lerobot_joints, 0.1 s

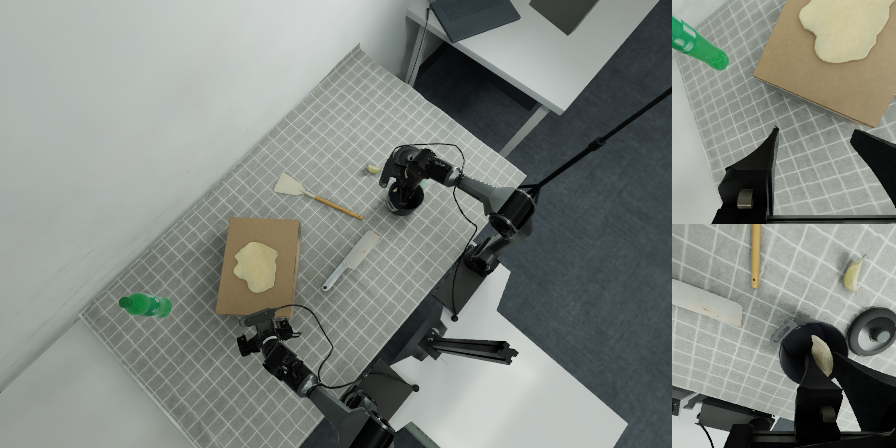R joints 0 95 -69 1 64 -23, 323 -290 124, 7 0 -100, 41 -91 3, 25. L joints 6 81 -55 -1 40 35, 343 326 154, 46 4 -89, -42 -87 -26, 91. Camera 184 188 1273, 18 -20 -96, -74 -67 0
{"right_j1.pos": 0.2, "right_j2.pos": 94.7, "right_j3.pos": -69.0, "right_j4.pos": 0.6, "right_j5.pos": 64.1, "right_j6.pos": -23.0, "right_grip.pos": 25, "left_j1.pos": 5.5, "left_j2.pos": 80.6, "left_j3.pos": -55.4, "left_j4.pos": -1.2, "left_j5.pos": 40.4, "left_j6.pos": 34.5, "left_grip.pos": 91}

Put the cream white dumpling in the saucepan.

{"right_j1.pos": -1.4, "right_j2.pos": 93.6, "right_j3.pos": -62.3, "right_j4.pos": 0.7, "right_j5.pos": 58.7, "right_j6.pos": -25.4, "right_grip.pos": 20, "left_j1.pos": 5.5, "left_j2.pos": 80.6, "left_j3.pos": -55.4, "left_j4.pos": -1.2, "left_j5.pos": 40.4, "left_j6.pos": 34.5, "left_grip.pos": 93}
